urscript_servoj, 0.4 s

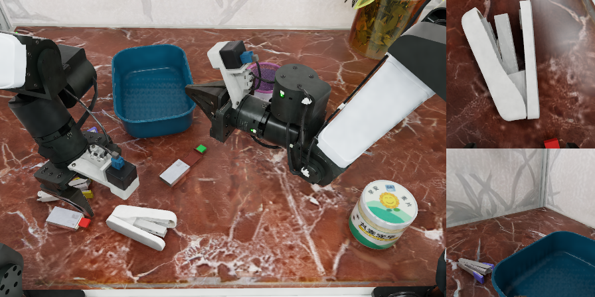R joints 44 111 37 72 -14 0, 310 59 158, 52 86 -2, 86 -52 -1, 0. L joints -16 81 46 -61 19 105, 167 201 67, -18 -29 -94, -86 50 1, 60. Camera -164 24 571, 65 -2 -76, -1 -100 2
servoj([0.7761, 1.9353, 0.6501, 1.2588, -0.2457, 0.0006]) # right
rq_move(255) # right
servoj([-0.2733, 1.4055, 0.7946, -1.0563, 0.3363, 1.8405]) # left
rq_move(91) # left

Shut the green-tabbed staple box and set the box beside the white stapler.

servoj([0.7025, 1.9468, 0.6703, 1.2494, -0.3323, 0.0012]) # right
servoj([-0.2957, 1.3960, 0.7875, -1.0042, 0.3439, 1.6723]) # left
